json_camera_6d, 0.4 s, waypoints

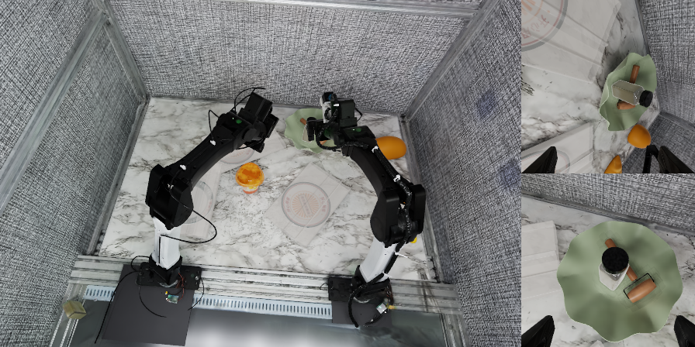R 214 -167 1005, -16 -29 94, 98 -17 12, 94. L 23 -139 966, 35 -8 93, 45 -86 -25, 79. Camera 983, 2 -48 -87
{"right": {"position": [0.214, -0.167, 1.005], "rotation": [-0.126, -0.943, -0.308, 0.979, -0.169, 0.117], "gripper": 0.094}, "left": {"position": [0.023, -0.139, 0.966], "rotation": [-0.819, -0.510, 0.263, 0.453, -0.856, -0.249], "gripper": 0.079}}

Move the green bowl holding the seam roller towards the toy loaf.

{"done": true}
